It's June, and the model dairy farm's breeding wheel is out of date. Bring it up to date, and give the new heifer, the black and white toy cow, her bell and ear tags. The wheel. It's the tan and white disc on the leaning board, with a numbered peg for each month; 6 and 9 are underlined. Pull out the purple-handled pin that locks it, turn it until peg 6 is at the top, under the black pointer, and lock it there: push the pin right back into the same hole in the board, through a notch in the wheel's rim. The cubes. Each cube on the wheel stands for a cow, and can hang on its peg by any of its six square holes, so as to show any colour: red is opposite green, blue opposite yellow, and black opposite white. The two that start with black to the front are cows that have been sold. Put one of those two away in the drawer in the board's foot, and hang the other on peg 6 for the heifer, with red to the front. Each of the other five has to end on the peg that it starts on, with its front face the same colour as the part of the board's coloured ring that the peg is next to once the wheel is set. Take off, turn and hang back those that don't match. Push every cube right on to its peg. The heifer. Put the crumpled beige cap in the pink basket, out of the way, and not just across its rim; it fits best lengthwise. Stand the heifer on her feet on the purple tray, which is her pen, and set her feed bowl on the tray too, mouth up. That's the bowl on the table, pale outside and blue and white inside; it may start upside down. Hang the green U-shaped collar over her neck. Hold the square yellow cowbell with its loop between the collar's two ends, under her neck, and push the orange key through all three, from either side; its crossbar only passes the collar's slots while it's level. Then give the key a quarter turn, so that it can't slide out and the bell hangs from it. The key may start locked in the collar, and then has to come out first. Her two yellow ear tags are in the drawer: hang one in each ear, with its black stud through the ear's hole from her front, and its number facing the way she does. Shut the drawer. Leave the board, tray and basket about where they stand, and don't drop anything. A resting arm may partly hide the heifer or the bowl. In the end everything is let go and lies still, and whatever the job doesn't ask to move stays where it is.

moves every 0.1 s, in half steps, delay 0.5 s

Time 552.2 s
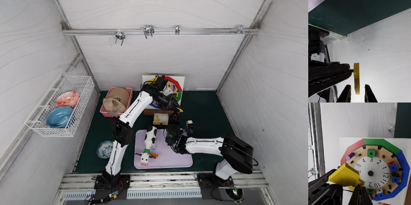C550 R534654364525498597504600501005 L541648363585549480535476590018

hold
hold
hold
L499498498502500499483
L499498498502500499483
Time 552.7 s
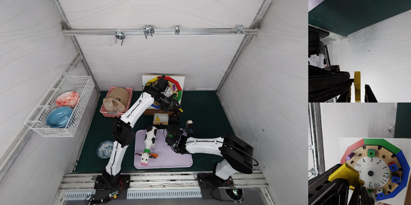C550 R534654364525498597504600501005 L542650362585549479536477591018

L499498498502502499495
L498496497
L498496497
L499496498
L499496498
L499496498
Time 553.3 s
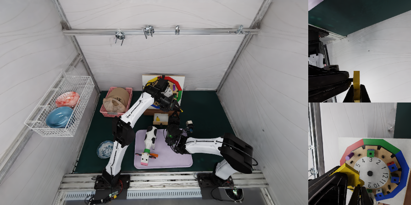C550 R534654364525498597504600501005 L543651362585549479535478591005

L499496498
L499496498
L499496498
L499496498
L499496498
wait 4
R500498500501498502514
R500498500501498502509
R500498500501498502507
L500498500496496500496
